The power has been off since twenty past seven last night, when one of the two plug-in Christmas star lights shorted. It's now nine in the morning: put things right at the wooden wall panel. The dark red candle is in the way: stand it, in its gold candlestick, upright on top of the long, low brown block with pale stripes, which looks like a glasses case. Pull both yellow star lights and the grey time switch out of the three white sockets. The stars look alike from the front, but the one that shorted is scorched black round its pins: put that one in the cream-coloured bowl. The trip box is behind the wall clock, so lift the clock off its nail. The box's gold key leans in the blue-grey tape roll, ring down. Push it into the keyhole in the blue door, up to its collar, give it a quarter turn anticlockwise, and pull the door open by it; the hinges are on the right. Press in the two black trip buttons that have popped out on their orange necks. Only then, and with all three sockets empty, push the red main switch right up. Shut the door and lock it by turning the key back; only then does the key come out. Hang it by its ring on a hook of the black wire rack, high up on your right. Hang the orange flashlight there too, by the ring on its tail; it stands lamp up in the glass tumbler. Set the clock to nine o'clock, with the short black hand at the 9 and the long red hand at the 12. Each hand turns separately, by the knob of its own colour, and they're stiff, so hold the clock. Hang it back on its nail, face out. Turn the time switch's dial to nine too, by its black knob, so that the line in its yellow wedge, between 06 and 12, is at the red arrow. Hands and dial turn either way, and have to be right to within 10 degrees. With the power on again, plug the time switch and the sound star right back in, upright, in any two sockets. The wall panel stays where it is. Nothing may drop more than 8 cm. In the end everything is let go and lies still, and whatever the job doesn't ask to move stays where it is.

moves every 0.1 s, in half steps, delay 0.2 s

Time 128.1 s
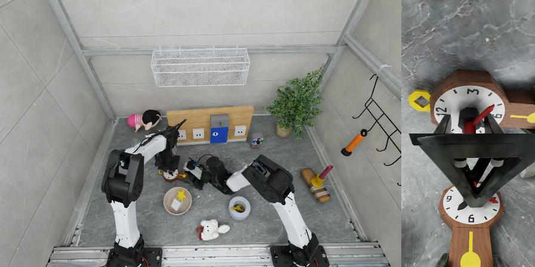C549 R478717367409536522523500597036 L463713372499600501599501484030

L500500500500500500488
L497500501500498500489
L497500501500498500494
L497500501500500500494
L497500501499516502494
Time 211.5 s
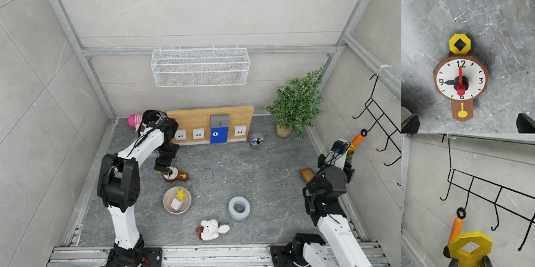C549 R630644350583491555553478418017 L463700371500600502526498597094

R568532465519580552490
R567540464515580550490
R564554461509580549490
R555564456503570543490
R552564454500566539490
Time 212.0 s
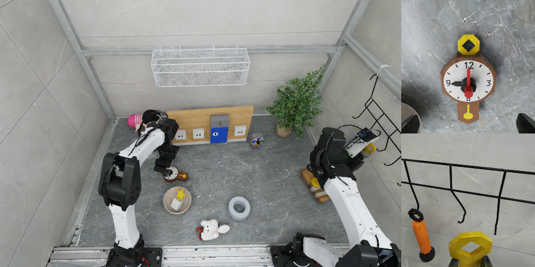C549 R643644349597518514514500401017 L462701370499600499525501597094

R546560452500548528490
R536556458500528516490
R519540472498512508490
R509524489500506504490
R504512500
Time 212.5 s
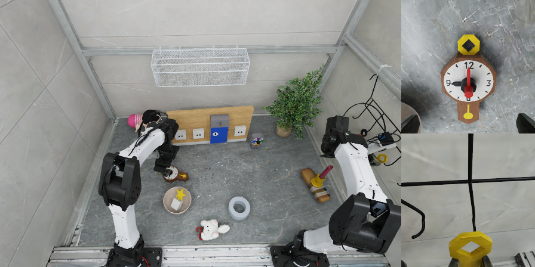C549 R652653342593534487486499401017 L462701370499600499525501597094

R503508502
R504508500
R504506500
R504506500
R504506500
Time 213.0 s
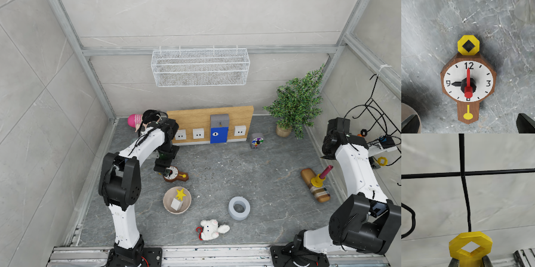C549 R652654342593535487486500401017 L462701370498600499525501597094

R503506502
R501506503
R501506503
R501504503
hold
